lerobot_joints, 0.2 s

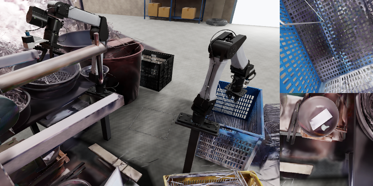R joints -13 77 99 -83 -6 -11, 278 -359 716, 48 -1 -88, -2 -100 0, 95. L joints 152 99 53 -28 -6 0, -311 453 421, -30 4 -95, 44 89 -11, 34. Camera 744 374 1013, -75 -40 -52, -47 88 0
{"right_j1.pos": -13.4, "right_j2.pos": 77.1, "right_j3.pos": 98.6, "right_j4.pos": -83.4, "right_j5.pos": -5.6, "right_j6.pos": -10.9, "right_grip.pos": 100, "left_j1.pos": 152.4, "left_j2.pos": 98.7, "left_j3.pos": 52.6, "left_j4.pos": -27.7, "left_j5.pos": -6.2, "left_j6.pos": 0.2, "left_grip.pos": 36}

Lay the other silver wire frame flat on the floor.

{"right_j1.pos": -13.4, "right_j2.pos": 77.1, "right_j3.pos": 98.6, "right_j4.pos": -83.4, "right_j5.pos": -5.6, "right_j6.pos": -10.9, "right_grip.pos": 100, "left_j1.pos": 156.3, "left_j2.pos": 105.5, "left_j3.pos": 60.7, "left_j4.pos": -27.2, "left_j5.pos": -7.9, "left_j6.pos": -5.1, "left_grip.pos": 37}
